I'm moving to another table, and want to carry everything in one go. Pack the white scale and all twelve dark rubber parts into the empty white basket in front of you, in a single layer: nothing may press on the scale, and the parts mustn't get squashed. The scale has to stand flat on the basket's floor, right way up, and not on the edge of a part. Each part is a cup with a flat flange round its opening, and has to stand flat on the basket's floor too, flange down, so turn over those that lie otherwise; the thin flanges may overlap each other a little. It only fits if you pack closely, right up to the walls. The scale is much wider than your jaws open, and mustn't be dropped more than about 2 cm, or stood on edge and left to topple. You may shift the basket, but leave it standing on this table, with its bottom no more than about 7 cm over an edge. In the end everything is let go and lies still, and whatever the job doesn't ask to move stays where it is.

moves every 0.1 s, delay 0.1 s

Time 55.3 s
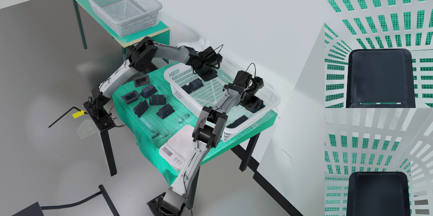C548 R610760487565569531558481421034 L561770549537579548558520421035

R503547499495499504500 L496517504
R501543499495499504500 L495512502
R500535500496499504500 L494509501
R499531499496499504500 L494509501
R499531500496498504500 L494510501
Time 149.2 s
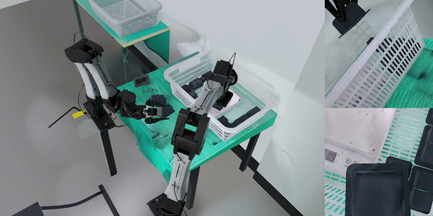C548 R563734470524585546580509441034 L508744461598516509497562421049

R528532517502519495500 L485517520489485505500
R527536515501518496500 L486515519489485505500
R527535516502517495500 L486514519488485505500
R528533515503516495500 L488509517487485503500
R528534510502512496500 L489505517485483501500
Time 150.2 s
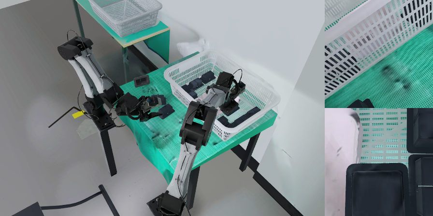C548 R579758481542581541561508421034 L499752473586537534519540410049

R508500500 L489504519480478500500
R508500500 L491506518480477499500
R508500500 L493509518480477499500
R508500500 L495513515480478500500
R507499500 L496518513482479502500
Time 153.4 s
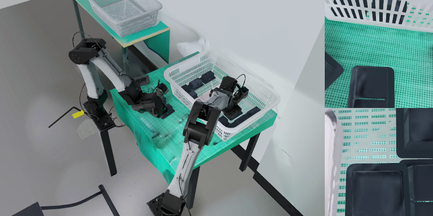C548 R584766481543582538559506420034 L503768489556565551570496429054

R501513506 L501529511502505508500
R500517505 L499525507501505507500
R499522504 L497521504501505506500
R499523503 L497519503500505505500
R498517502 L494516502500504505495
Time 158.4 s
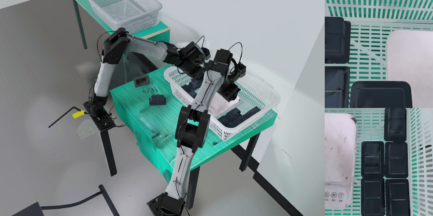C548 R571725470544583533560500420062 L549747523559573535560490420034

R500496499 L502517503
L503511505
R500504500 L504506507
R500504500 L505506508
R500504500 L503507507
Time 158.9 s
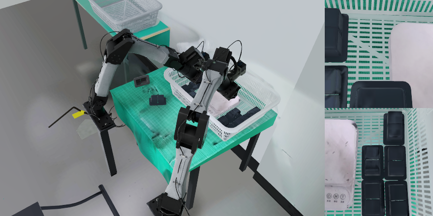C548 R571722470546582535560501420062 L550755524558574533559489420034

R499504500 L503506506
R499504500 L504505506
R500504500 L504504507
R500503500 L504505507
L503502505
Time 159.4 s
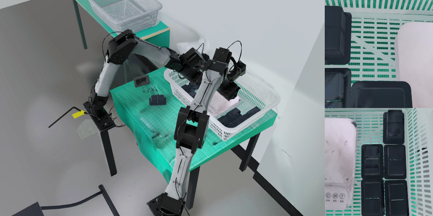C548 R571722470545582534560500420062 L550758526558574534559490420034

L503500503
L503497502
L503497502
L502497502
L502497502
L502497502
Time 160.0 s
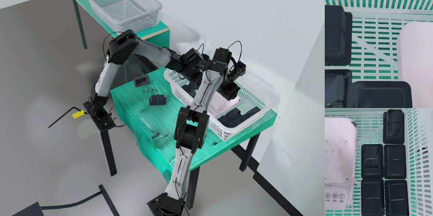C548 R571723470545582534560500420062 L551759527558574534559490420034

L501498502
L501498501
L501498501
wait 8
R496500499500498502500 L505507504498499498500
R493501497499496503500 L509515508496499496500
R485501493499491506500 L507521509496499497500
R478500489499486508500 L503523506496499499500
R472496486500481510500 L499521502497500500500
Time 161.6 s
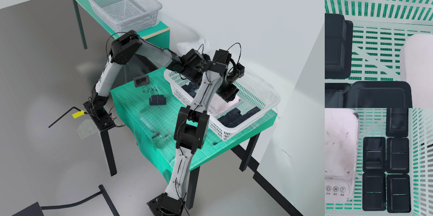C548 R568726469540585534563501422062 L554762531561571534560485421034

R468492485500478511500 L496521500
R465493485500476513500 L495521499499500503500
R465497483499476513500 L496520499500500504500
R465500484500476514500 L498517497502500504500
R464499484500475514500 L500514497503500504500
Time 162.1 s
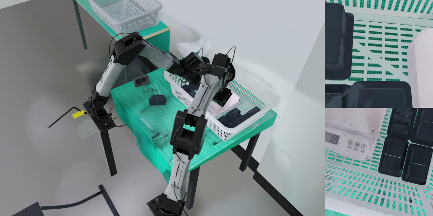C548 R556726462518590539579510440062 L554768531561572533560484422034

R464498484500475515500 L501512496504500504500
R463497484501475514500 L502511497505500505500
R463497484501475514500 L504508496506500504500
R463496483501475515500 L507505495507501504500
R464496484502475515500 L507502495506501503500
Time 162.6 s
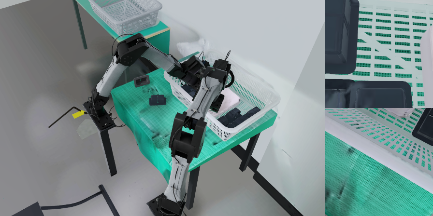C548 R543728455490593535590524463062 L553773532558574535562489422034

R464496485503475515500 L506502496504502502500
R465495485503476514500 L504501496503502502500
R466495486503476514500 L504501496502502502500
R471494489504480512500 L504501496
R476495492504483510500 L503501496
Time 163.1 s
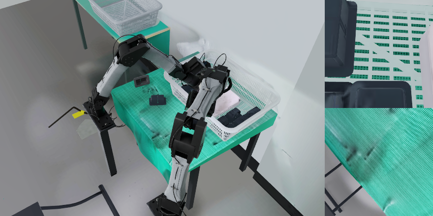C548 R531728448465590526591539487062 L554774532557573537562491422034

R484496496504489508500 L502501496
R489497498503493505500 L501501496
R492498499502495504500 L501500497501501500514
R494497499501497504500 L501500497500500500510
R494497499501497503500 L501500498
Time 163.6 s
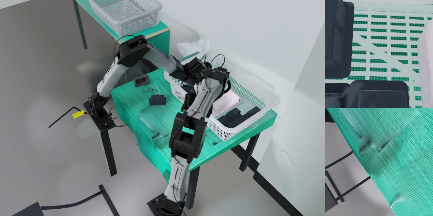C548 R528728447458587525590544497062 L555774531556573538561494421042

R495497500501498503500
R497498500501498502500 L500497502
R498498501 L500497502
R499499501 L500498502
L500498502
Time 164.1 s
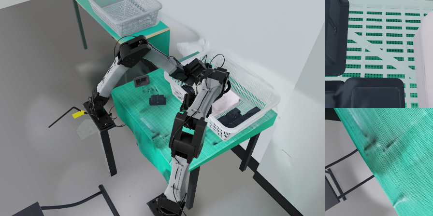C548 R526728447456586524589546499062 L555775530556574537561494421044

L500497502
L501488502500499497500
L503479502501500495500
L504465502502500493500
L505450502502500490500
L505448501503500489500
L503440499502500489500
L499440498501501491500
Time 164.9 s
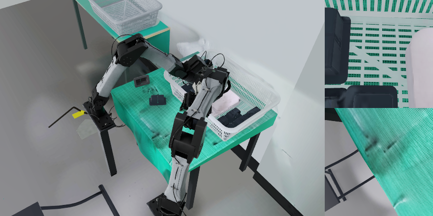C548 R526727447456586525589546500062 L556767531560570538560492421044

L497441497500501492500
L496437494499502492507
L492437490497503494507
L490437488496504495500
L495449491497504494500
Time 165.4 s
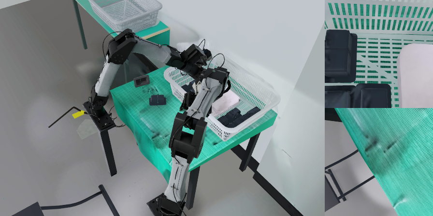C548 R526727447456586525589546500062 L552751529560571537560491420050

L489452492496504494500
L479457492495505498500
L472454492494506498500
L482456497496504495500
L478465502497504494500
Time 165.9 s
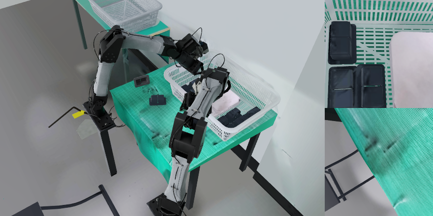C548 R526727447455586525589546500062 L545739526559575530557487419050

L469480505496505497500
L456491506495506500500
L465497503496506500500
L466502501496507501500
L463507500496507501500
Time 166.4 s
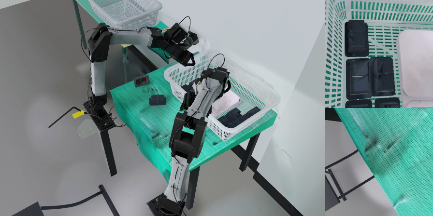C548 R526727447455586525589546500062 L534732530562574526555482418050

L454510504495507502500
L465505501497506501500
L466504500497507500500
L463508499496508501500
L455511503495507502500
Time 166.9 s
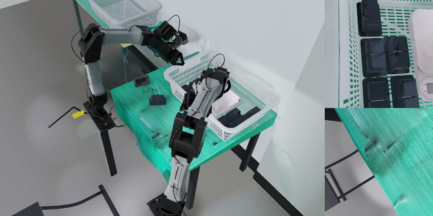C548 R526727447455586525589546500063 L521735533561577520553480418050

L467507500497507500500
L468506498497508499500
L464508498496508500500
L457510501495508501500
L469507498497508499500
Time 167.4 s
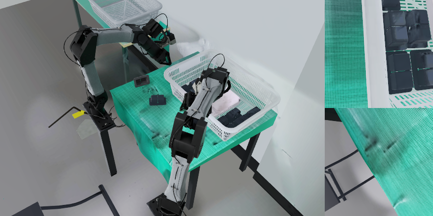C548 R526727447455586525589546500063 L506739538558580514552477418050

L470506496497509498500
L466508496496509499500
L459510499496508500500
L471506497498508498500
L472506496498509498500
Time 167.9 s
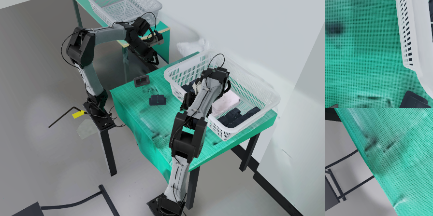C548 R526727447456586525589546499063 L491742541556583508550474418050

L467507497497509498500
L460509500497508498500
L473507498498508497500
L474508497498509497500
L471510497497509498500
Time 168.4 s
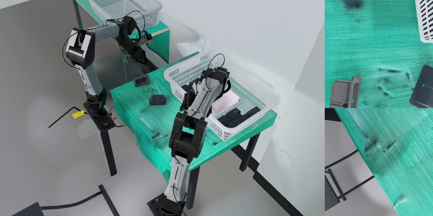C548 R526727447456586525589546499063 L477744544554584502548471417050

L464512502496509498500
L476509501498508497500
L478509504500509497500
L478508505500509497500
L476510506499508497500
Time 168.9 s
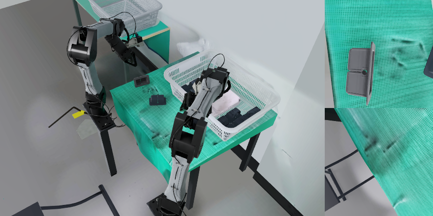C548 R526727447456586525589546499063 L463749546552585494545467417050

L480508506500507496500
L489503504501506496500
L497505502502506496500
L502508500501505496500
L503510499500503497500
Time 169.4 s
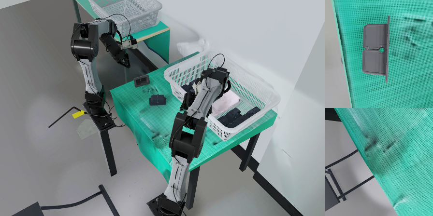C548 R526727447456586525589546499063 L456753548550586489540465415050

L502511498499502497500
L502512496498502497500
L502513494497502497500
L502514493497502498500
L502514493497501498500
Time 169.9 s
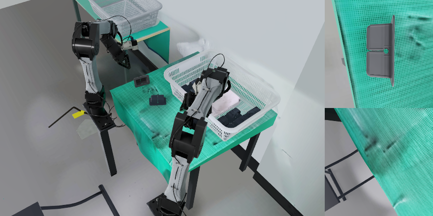C548 R526727447456586525589546499063 L456756549550586488539465415050

L502512492498501498500
L501510492497501498500
L501508491497501498500
L502507492498501498500
L502506492498501498500
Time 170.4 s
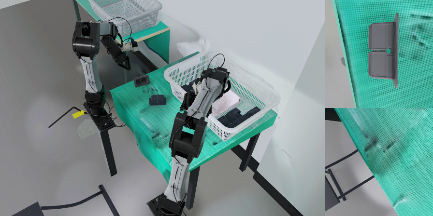C548 R526727447456586525589546499063 L456758549550586487539465415050

L501506492498501498500
L501503494499501498500
L502501497
L502499499
L502499499
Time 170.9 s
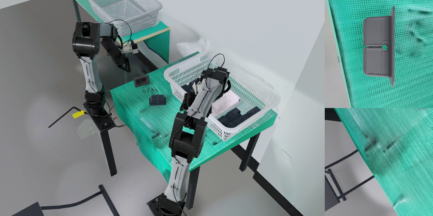C548 R526727447456586525589546499063 L456760547550585485538463415050

hold
hold
hold
hold
hold
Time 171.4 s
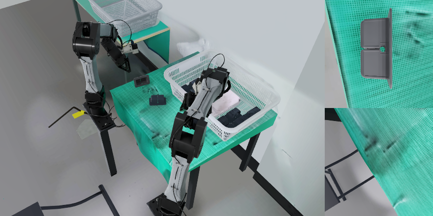C548 R526727447456586525589546499063 L457760547551585485537462415050

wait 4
L505508501
L511518501
L514525498
L517529494495500500500
L516530492494499501500
L516530491493498501500
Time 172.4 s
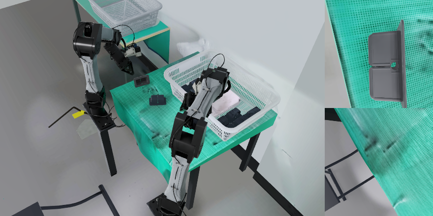C548 R526727447456586525589546499063 L461766549552585489535467412050

L513524491494498501500
L510520492494498501500
L508517493494498501500
L507516493494498501500
L504513493494498502495
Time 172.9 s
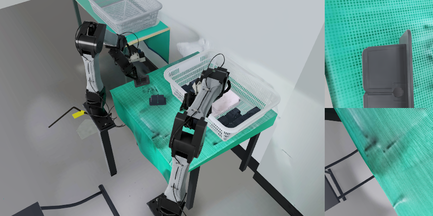C548 R526727447456586525589546499063 L466773547552584488535466413050

L502509494495498502495
L502507496496499501491
L501507497496499501491
L501507496496499501491
L501507497496499501491
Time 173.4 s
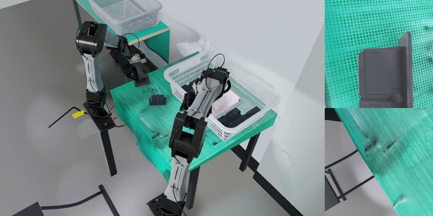C548 R526727447456586525589546499063 L466775546553584487536464414038

L500506498497499502491
L499505499498500502492
L499505499498500502495
L499505499498500502495
L500496502502500501506
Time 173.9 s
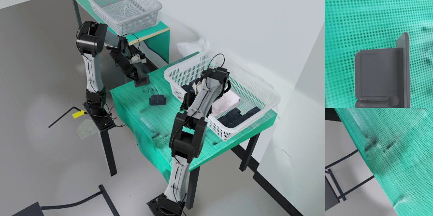C548 R526727447456586525589546499063 L467775546553584487536463414034

L501487505506500500500
L503469503506500500500
L505452500507500499500
L512452492512504495500
L519458488517508490500
L521471474516512488500
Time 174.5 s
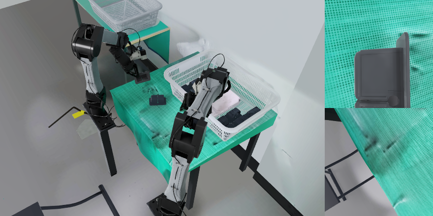C548 R526727447456586525589546499063 L469765543554584491533468411034

L521482464514513487500
L515488473510510490500
L516487472510511489500
L519486470512512488500
L515487473510510490500
